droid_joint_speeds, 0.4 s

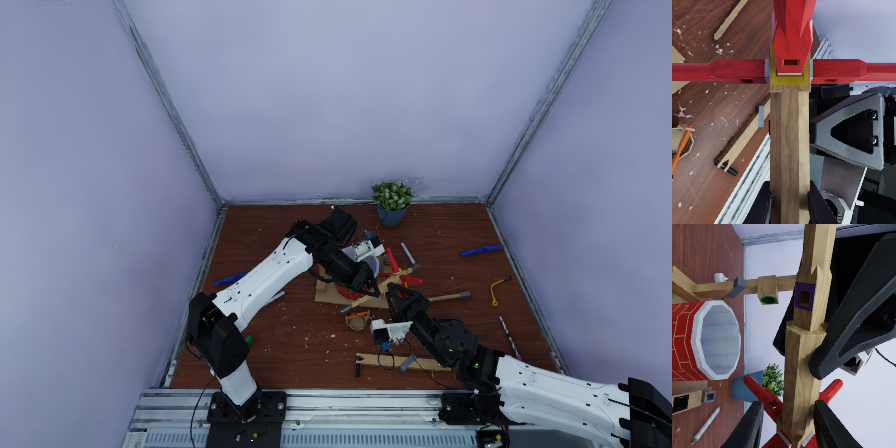R joints 61 49 18 28 26 -82, 216 -68 239, 82 57 -5, 10 -6 99, 39. L joints -39 100 96 -68 46 -7, 209 -20 253, -29 -70 -65, -52 -46 72, 24. Camera -104 50 895, 64 3 -77, 1 -100 -3

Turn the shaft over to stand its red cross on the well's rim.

[0.00, 0.00, 0.01, 0.01, 0.00, 0.02, 1.00, 0.01, 0.00, 0.00, 0.00, 0.00, 0.01, 1.00]
